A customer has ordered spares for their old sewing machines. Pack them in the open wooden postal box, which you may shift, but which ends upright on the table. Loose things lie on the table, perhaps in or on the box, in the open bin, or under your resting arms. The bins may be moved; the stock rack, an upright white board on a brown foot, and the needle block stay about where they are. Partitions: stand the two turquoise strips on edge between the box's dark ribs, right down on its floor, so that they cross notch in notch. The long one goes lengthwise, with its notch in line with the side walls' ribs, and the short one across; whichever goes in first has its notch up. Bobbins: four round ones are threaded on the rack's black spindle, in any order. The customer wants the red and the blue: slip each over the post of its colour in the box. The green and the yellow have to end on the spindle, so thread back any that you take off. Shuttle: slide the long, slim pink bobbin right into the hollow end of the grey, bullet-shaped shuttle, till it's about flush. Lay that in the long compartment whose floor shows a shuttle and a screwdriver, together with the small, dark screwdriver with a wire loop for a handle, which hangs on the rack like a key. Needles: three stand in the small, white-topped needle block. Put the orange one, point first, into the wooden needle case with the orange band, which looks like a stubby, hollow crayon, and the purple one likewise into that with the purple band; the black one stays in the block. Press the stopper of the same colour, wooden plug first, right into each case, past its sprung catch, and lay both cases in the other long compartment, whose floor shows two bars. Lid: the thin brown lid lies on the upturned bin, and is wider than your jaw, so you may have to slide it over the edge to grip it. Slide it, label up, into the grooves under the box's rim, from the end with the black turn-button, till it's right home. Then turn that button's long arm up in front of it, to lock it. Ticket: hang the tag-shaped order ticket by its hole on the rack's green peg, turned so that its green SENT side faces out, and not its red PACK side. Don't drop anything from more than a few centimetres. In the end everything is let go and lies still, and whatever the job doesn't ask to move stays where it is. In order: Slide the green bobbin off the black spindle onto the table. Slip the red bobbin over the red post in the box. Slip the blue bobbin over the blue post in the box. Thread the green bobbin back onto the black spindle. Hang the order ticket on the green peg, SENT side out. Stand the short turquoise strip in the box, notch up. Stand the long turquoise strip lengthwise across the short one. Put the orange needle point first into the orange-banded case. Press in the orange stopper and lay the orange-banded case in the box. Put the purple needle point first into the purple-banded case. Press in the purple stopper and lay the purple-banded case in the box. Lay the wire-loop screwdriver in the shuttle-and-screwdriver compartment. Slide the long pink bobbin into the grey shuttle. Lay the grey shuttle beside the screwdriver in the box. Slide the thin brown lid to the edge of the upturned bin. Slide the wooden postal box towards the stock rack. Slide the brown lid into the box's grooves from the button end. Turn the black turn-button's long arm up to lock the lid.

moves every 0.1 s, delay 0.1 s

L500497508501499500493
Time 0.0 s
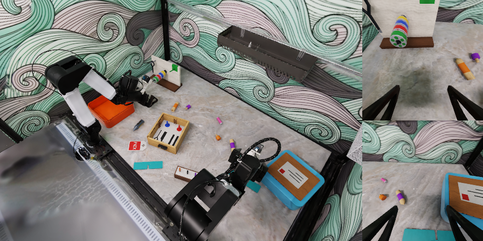C550 R573679351552540576582503443095 L458696453551559563578499438095

L500495515502499499493
L500489529504498498479
L501483539506497497482
L504479540508498497491
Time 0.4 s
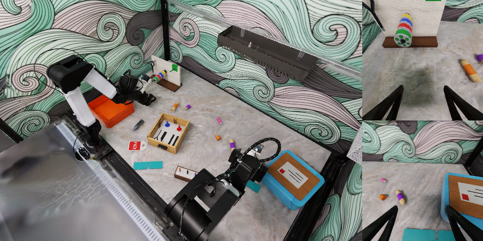C550 R573679351552540576582503443095 L456696459548559565581499441072

L505479534508499497488
L505481528507500497488
L505482525507501497493
L506482522507501497500
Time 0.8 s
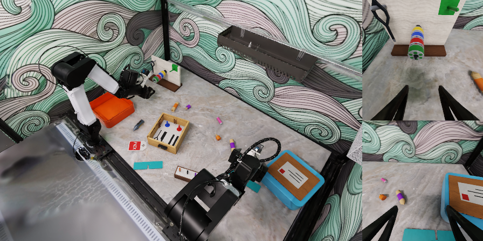C550 R573679351552540576582503443095 L456693467547557568583500444060

L506484519507501497500
L506484516506501497500
L505484517506501497500
L505483517506501497500
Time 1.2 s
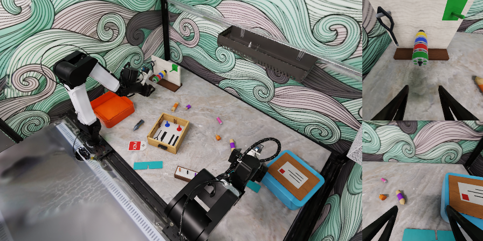C550 R573679351552540576582503443095 L456692470547556569583500444060

L505484518506501498500
L505485516506501498500
L505487513506501498500
L505488510505502498500
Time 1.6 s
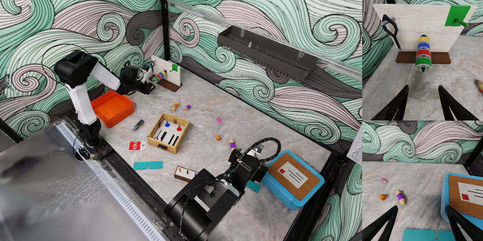C550 R573679351552540576582503443095 L456691473547554570583500445060

L505488509505502498500
L505487509505502498500
L505487509505501498500
L504488508505501498500
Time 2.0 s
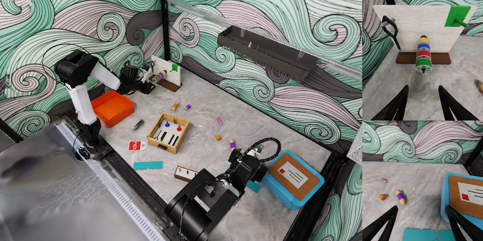C550 R573679351552540576582503443095 L456690474547553570583500444060

L503492505503501499500
L501497502
hold
hold
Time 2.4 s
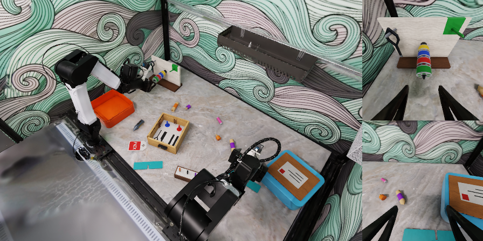C550 R573679351552540576582503443095 L457688475548550571582501443060

hold
L505501505
L509502509500500499500
L510501509
L509502508
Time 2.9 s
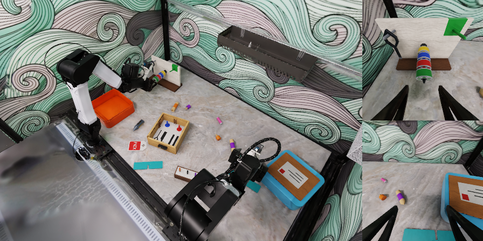C550 R573679351552540576582503443095 L459689478549550571582501443060

L508500506
L507500507
L506500505
L505501504
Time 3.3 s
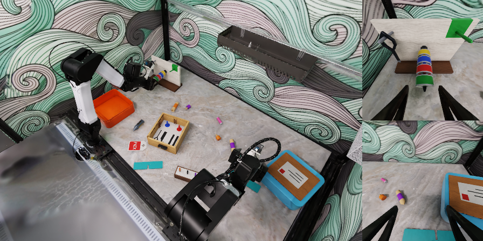C550 R573679351552540576582503443095 L460689480549550572582501443060

L506501505
L506501506
L505501504
L504501501
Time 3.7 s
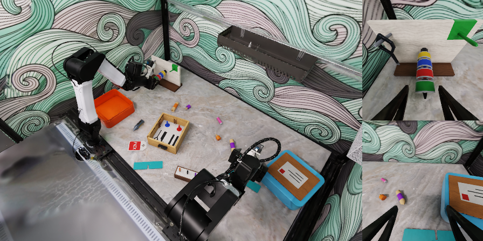C550 R573679351552540576582503443095 L462689483549550572582501443060

L502501499
L502500499
hold
L502500499
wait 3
L501501499499500500468
L500501499499500500468
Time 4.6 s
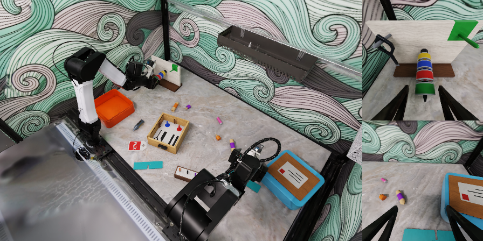C550 R573679351552540576582503443095 L462689483549550572582501443045

L500501500499500500483
L499501500499499500494
L499501500499499501494
L499502499499500501494
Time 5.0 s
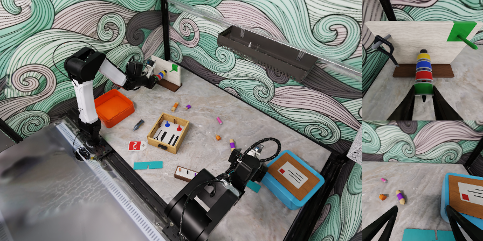C550 R573679351552540576582503443095 L462689483549550572582500443034

L499502499500500501504
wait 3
L497500496
L493498494
L490499489
L487499485
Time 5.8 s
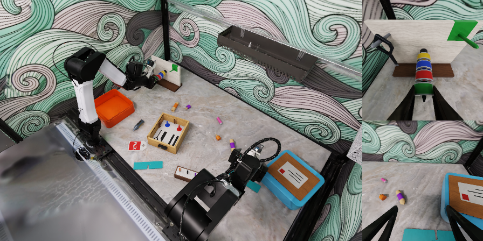C550 R573679351552540576582503443095 L462689482549550571582500443034

L486498482
L486498482
L487495484
L488493485
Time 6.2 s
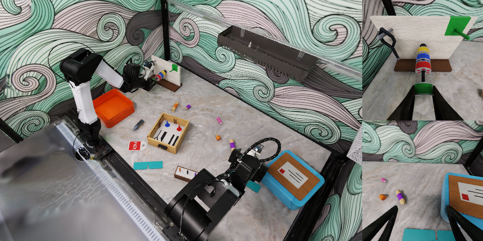C550 R573679351552540576582503443095 L459690478549551571582500443034

L489488486
L488486485501499499500
L482491476
L478497466501497499500
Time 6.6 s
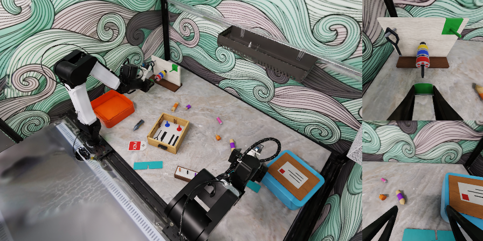C550 R573679351552540576582503443095 L457687473549550571582500443034

L477501465500496500500
L480500472501495499500
L493496493503494498500
L502499506503492497500
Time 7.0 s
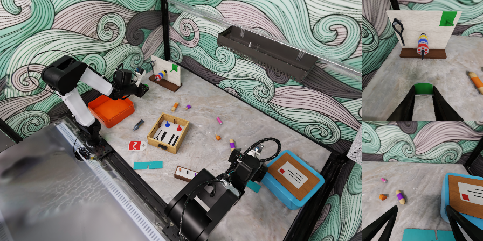C550 R573679351552540576582503443095 L450688463546551572584501446034

L512506521503493497500
L518511531503493497500
L518507534505494496500
L518502532506495495500
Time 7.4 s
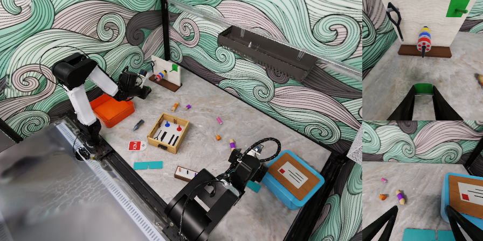C550 R573679351552540576582503443095 L454696469541554573587501450034

L515500528506496495500
L512497522505497496500
L508499515504498496500
L505501510504498497500
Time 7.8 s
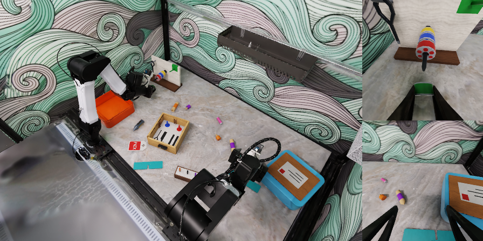C550 R573679351552540576582503443095 L458699475540552575588501452034

L504504508504499497500
L503505506503499497500
L502502505504499497500
L502497505504499497500
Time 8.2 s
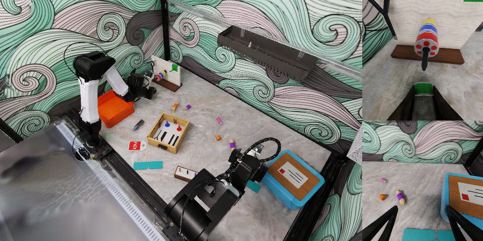C550 R573679351552540576582503443095 L458703476540552575588501453034

L502498504504499497500
L501500503503499498500
L501503503502499498500
L500502502
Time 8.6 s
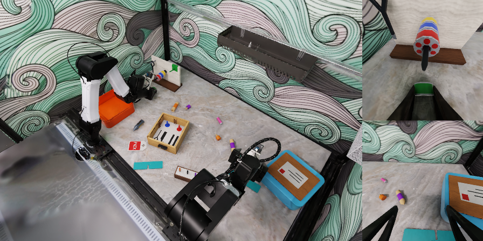C550 R573679351552540576582503443095 L458705476540551576588501453034

L500499502502499498500
hold
hold
hold
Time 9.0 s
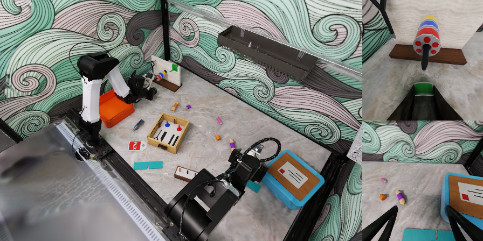C550 R573679351552540576582503443095 L459705477540550576588501453034

L499499501501499499517
L499499501501500499517
L499499501501500499511
hold
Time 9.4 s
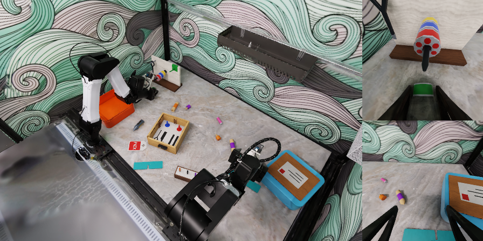C550 R573679351552540576582503443095 L459704477541549577588500453049

hold
L499502498
L499496497498500501500
L499489496497501502500
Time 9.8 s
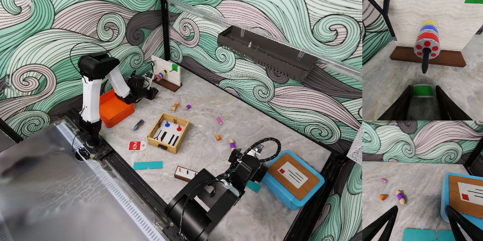C550 R573679351552540576582503443095 L459704477541548578588500453049

L499474498498501501500
L499458501501501500500
L501447503506502496500
L503447503509504495500
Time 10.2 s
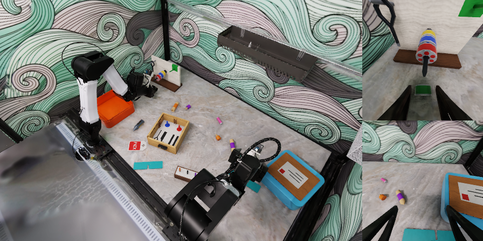C550 R573679351552540576582503443095 L459695477541547578588500453049

L503458504512505494500
L503467505513506493500
L502476505515506492506
L503481505517507491506
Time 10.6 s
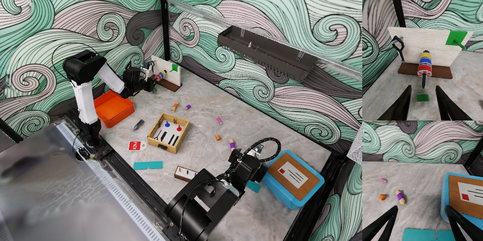C550 R573679351552540576582503443095 L460685479547535581587498451052

L504491504516507492500
L504496502515507494500
L504493502514506495500
L504489502512505496500
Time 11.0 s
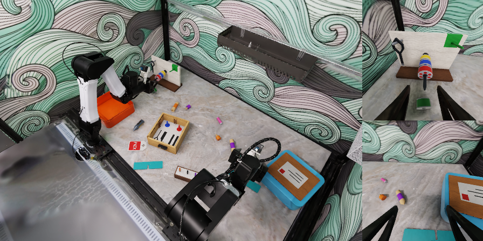C550 R573679351552540576582503443095 L460689480552525582585498447055

L503489501510504497500
L502493501507503498500
L501498500505503499500
L500500500504503500500
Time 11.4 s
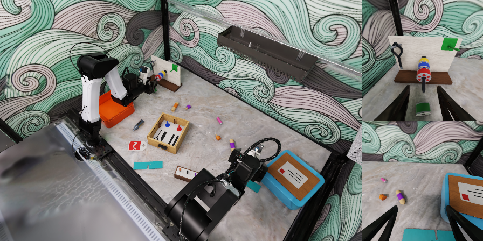C550 R573679351552540576582503443095 L461688481554518582584498445055

L500498500504502500500
L500496499503502501500
L501496499503502501500
L501496499502502501500
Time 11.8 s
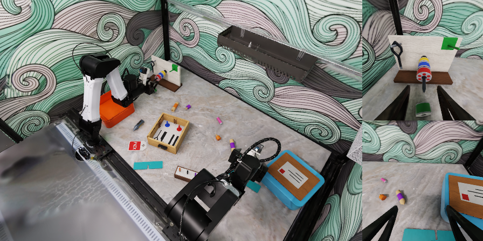C550 R573679351552540576582503443095 L461688481555517582583498445055

L500496499502502501500
L500497500
L500497500
L500497500
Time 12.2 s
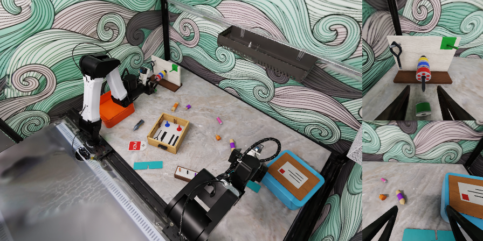C550 R573679351552540576582503443095 L461688480556517581582499443055

L500497500
L500497500
L500497501
L500497501
L500497501
L500497501
L500497501
L505498506
L508500510
L509500511
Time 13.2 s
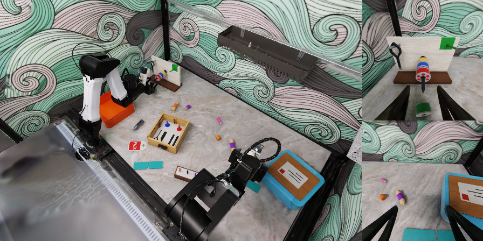C550 R573679351552540576582503443095 L461687481556516581582500443055

L510504512
L509511510497500502500
L509515509496500502500
L507518507496499503500
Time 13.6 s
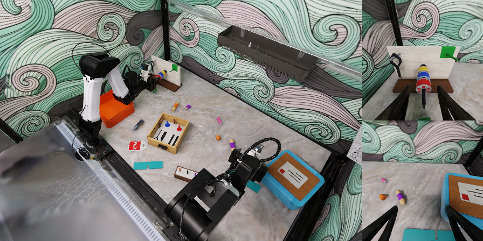C550 R573679351552540576582503443095 L464683485557511582582500443055

L507520506495499503500
L507520507495499503500
L507518509496499503500
L506518507496500503500
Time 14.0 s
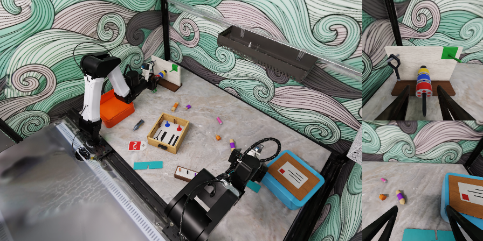C550 R573679351552540576582503443095 L465684487557511582582500443055

L504519504496500503500
L503518502496500503500
L503518502496499503500
L503516502496499503500
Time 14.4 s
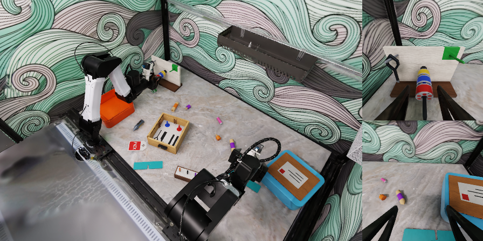C550 R573679351552540576582503443095 L465684488557512582582500443055

L503516502496499502500
L502514501496500502500
L502510500497500501500
L502504499
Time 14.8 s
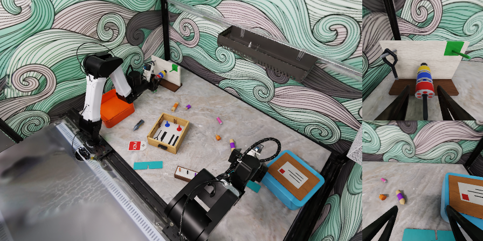C550 R573679351552540576582503443095 L465688488556516581582500443055

hold
hold
hold
hold
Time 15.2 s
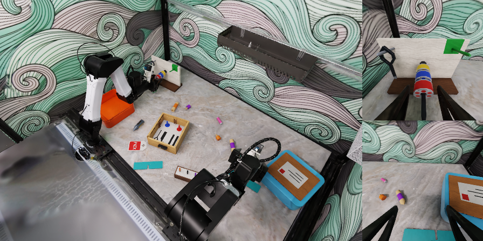C550 R573679351552540576582503443095 L466689488556516581582500443055

hold
L500499501500500500473
L500499501500500500473
L500499500500500500485
L499500500500500500495
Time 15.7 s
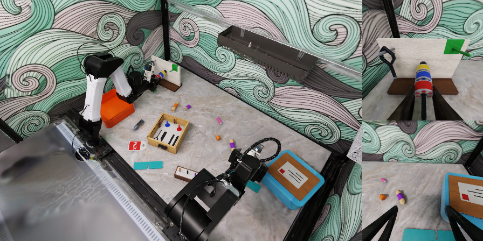C550 R573679351552540576582503443095 L466689488556516581582500443034

L499500500500500500495
L499500500500500500495
L499500500500500500505
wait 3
L497498496
L493497493
L490498488
L488498484
L487498483
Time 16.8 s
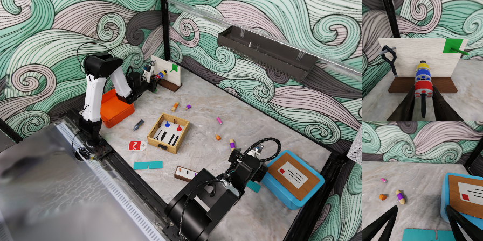C550 R573679351552540576582503443095 L465689486556516581582500443034

L487498483
L486498483
L486498483
L487497483
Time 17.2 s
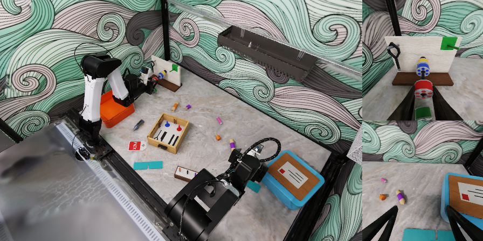C550 R573679351552540576582503443095 L461689481556516581582500443034

L488497483
L489495485
L490493487500500500500
L494487486498500501500
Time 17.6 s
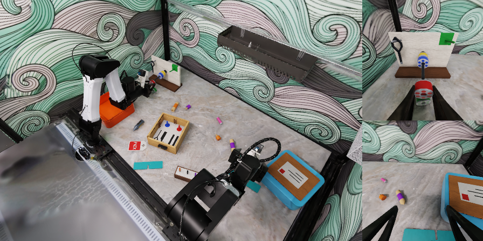C550 R573679351552540576582503443095 L458690476555519581583500444034

L497482485496500503500
L504472477490498506500
L509468471485497509500
L513480462479497512500
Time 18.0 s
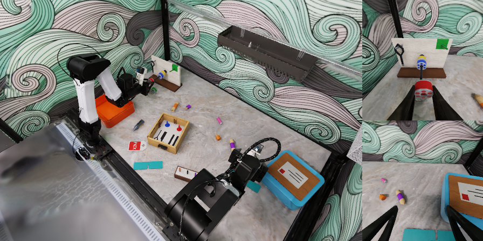C550 R573679351552540576582503443095 L459681472555522580582500443034

L511498462475495515500
L509520461470494518500
L507531459468493521500
L498527470476494517500
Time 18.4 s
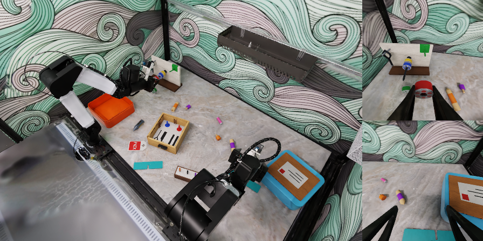C550 R573679351552540576582503443095 L468673460554540574582496443034

L497519470479493515500
L499513467479493515500
L499505475484494511500
L504501471483495511500
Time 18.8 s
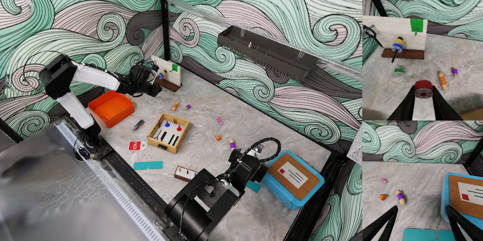C550 R573679351552540576582503443095 L472677449545562564583496445034

L501509468480494514500
L504510462477493516500
L508510456476494517500
L504512455475494518500
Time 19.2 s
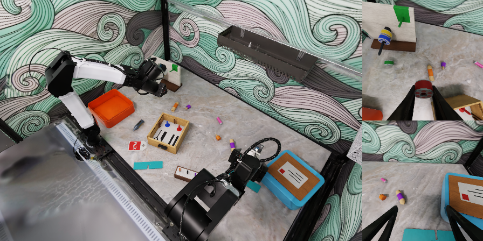C550 R573679351552540576582503443095 L479675440539575553585493447034

L501513455474493519500
L500512453473494519500
L501511451472494520500
L500510449472495520500
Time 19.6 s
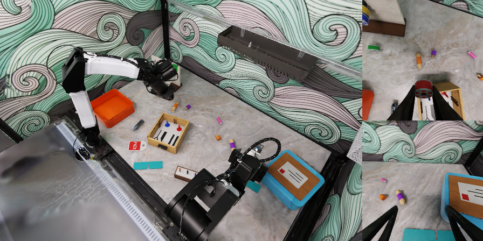C550 R573679351552540576582503443095 L487675428528589536587492452034

L500509449472495520500
L499510448472495520500
L499510449472495520500
L499516453474495519500
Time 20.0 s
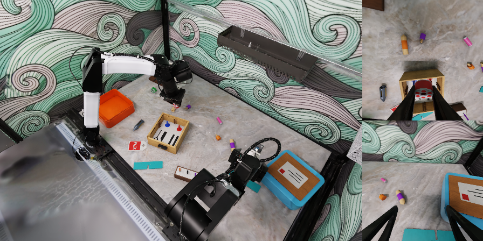C550 R573679351552540576582503443095 L496676413516598511589491456034

L497521457477496518500
L490518467483497516500
L486516474486497514500
L486512479489498512500
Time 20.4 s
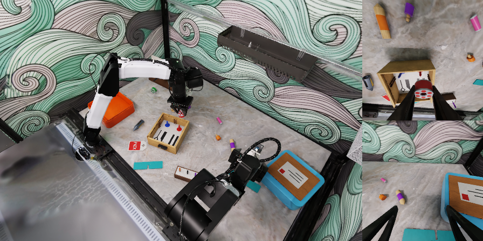C550 R573679351552540576582503443095 L500681404506600495591492459034

L487512484492498510500
L488515487493499509500
L486516489495499508500
L486517491496499508500
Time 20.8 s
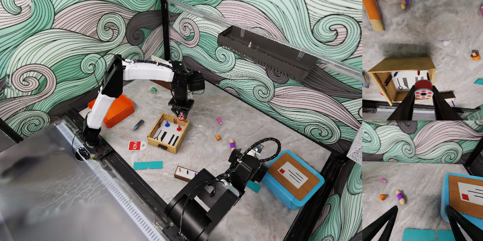C550 R573679351552540576582503443095 L501683402504600491592492461034

L485516492496499508500
L485515493497499508500
L485516492497499508500
L484517492497499508500
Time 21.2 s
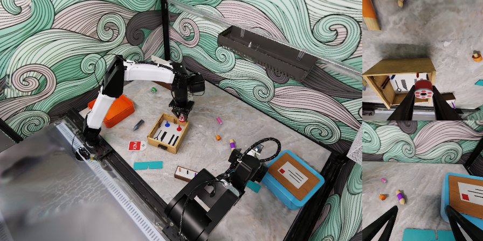C550 R573679351552540576582503443095 L501685402505599491592492461034

L484518493497500508500
L485518493497500508500
L485515493497500508500
L485513493497500508500
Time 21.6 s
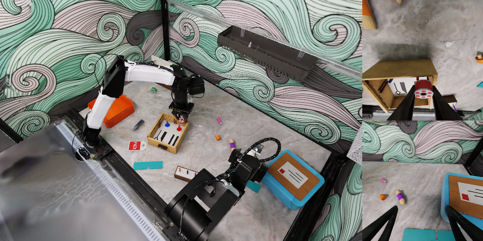C550 R573679351552540576582503443095 L501688402505599491592492461034

L484511493497500508500
L483510493497500508500
L482509493496500509500
L482509493496500509500
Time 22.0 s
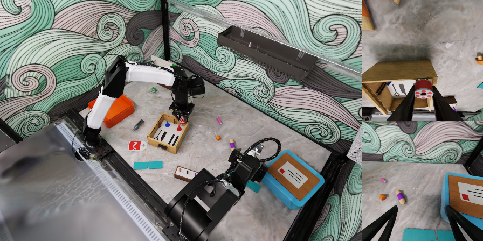C550 R573679351552540576582503443095 L501689402505599491592492461034

L484507493497500508500
L486507494497500507500
L490504496498500505500
L496500498
